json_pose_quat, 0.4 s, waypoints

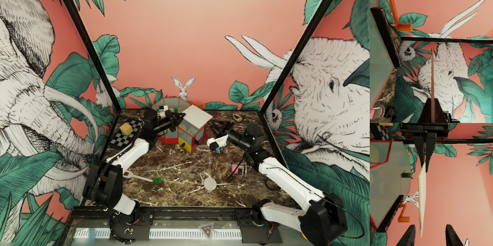R 333 -76 328, 65 76 -1, 1 0 100, 36. L 405 63 312, 56 -83 -3, 4 -1 100, 3. Camera -122 58 874, 65 0 -76, 1 -100 1
{"right": {"position": [0.333, -0.076, 0.328], "rotation": [0.242, 0.245, 0.666, 0.662], "gripper": 0.036}, "left": {"position": [0.405, 0.063, 0.312], "rotation": [0.668, 0.684, 0.220, 0.191], "gripper": 0.003}}

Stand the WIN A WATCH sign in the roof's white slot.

{"right": {"rotation": [0.242, 0.244, 0.665, 0.662], "gripper": 0.035}, "left": {"position": [0.402, 0.064, 0.324], "rotation": [0.675, 0.678, 0.206, 0.204], "gripper": 0.000}}
